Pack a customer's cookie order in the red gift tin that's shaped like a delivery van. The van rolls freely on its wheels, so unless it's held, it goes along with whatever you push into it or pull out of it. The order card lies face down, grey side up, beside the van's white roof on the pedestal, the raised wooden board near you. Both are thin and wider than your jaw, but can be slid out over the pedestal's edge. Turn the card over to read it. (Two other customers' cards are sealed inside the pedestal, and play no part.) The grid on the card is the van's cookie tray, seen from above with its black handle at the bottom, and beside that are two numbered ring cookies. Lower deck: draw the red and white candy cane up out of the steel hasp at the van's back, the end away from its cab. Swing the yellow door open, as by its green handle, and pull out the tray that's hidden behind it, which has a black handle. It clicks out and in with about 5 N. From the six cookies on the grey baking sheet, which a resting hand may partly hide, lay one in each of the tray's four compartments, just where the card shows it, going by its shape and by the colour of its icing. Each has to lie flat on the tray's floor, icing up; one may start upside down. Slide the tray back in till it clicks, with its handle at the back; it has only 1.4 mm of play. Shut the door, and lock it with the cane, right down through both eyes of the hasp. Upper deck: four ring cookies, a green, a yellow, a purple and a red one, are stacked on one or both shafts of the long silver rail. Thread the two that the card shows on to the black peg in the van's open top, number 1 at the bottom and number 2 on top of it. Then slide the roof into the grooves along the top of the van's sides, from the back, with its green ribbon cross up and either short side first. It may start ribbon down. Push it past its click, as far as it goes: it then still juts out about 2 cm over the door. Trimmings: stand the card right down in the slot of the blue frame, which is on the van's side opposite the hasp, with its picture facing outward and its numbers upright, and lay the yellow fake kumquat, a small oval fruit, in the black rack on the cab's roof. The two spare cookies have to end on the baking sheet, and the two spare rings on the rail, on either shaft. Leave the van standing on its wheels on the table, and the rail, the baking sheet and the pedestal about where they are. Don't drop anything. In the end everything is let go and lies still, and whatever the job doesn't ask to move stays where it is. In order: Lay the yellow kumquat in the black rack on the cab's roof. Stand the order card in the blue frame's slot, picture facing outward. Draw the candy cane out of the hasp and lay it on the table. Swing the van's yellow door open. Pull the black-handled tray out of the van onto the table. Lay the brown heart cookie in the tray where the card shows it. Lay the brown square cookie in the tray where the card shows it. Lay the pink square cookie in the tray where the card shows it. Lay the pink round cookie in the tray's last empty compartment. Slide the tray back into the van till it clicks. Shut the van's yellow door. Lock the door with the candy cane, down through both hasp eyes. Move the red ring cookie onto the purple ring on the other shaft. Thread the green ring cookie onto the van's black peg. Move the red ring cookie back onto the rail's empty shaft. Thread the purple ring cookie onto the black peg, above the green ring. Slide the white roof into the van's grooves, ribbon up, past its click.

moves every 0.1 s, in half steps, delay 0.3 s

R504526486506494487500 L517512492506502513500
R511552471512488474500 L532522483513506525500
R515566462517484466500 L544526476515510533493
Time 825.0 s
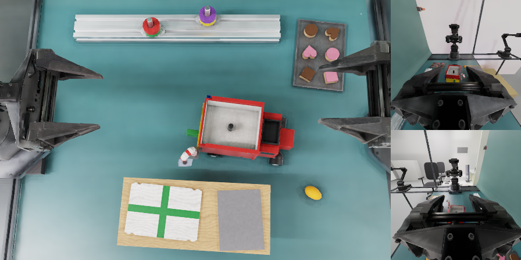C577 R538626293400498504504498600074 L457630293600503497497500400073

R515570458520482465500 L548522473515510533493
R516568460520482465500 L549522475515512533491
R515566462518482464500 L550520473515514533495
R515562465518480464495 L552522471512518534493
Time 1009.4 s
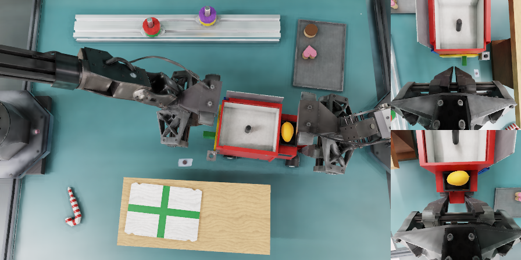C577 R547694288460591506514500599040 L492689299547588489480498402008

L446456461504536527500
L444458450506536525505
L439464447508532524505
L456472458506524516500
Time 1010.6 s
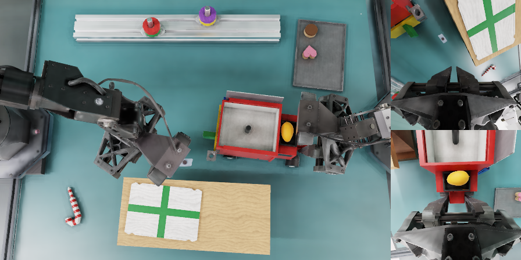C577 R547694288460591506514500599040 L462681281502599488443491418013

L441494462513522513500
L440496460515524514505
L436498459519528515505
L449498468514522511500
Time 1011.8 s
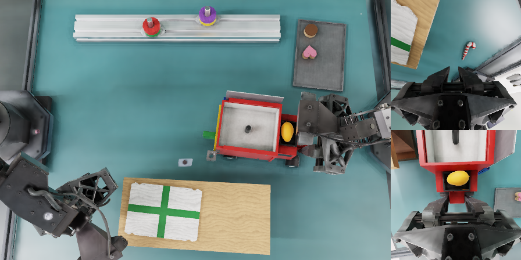C577 R547694288460591506514500599040 L432685260478594527414494450024

L485528493511510502500
L487528494511508502500
L489524495509506501500
L488522497509506501500
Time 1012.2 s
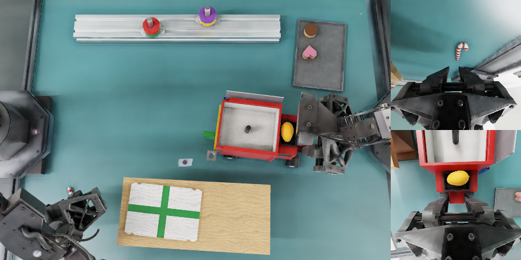C577 R547694288460591506514500599040 L427690257478590539409496458026

L489518498507506500500
L489518498506506502500
L488518497506506502500
L488518500508504503500
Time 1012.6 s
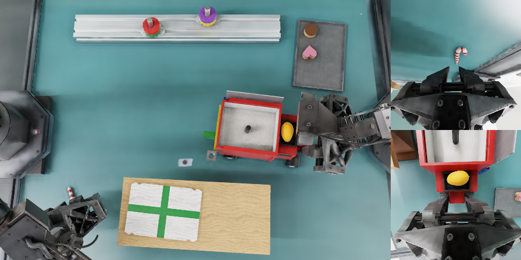C577 R547694288460591506514500599040 L426693256479588542408497460026

L489510502506504502500
L492506502506502502500
L494502501
L494500501
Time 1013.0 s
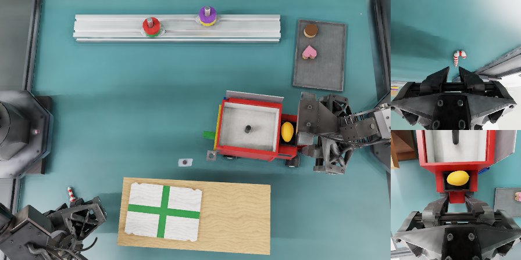C577 R547694288460591506514500599040 L425696256479588544408497462026

L494500501
L496500500
L496500500
hold
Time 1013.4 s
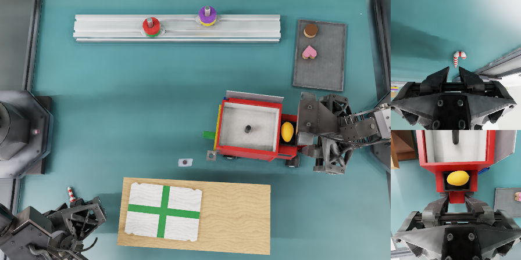C577 R547694288460591506514500599040 L425696256479587544408497462026

hold
hold
hold
L499508497
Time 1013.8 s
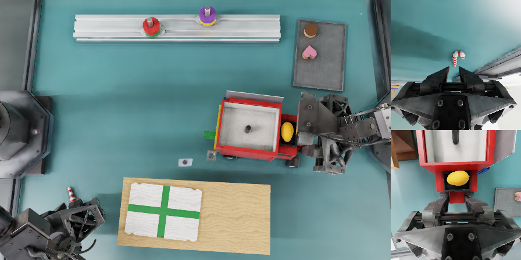C577 R547694288460591506514500599040 L424696256479587546407498462026

L498516496
L497518493
L499514494
L499512497
L501514498
L500518500
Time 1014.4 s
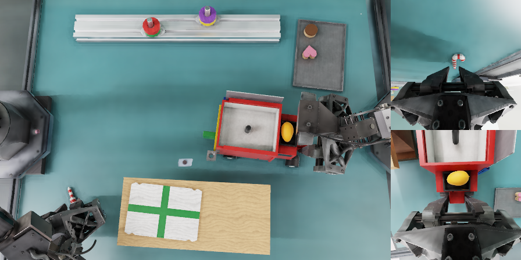C577 R547694288460591506514500599040 L424699255479586546407498463026

L500518500
L497512501
L497506501
L496504502
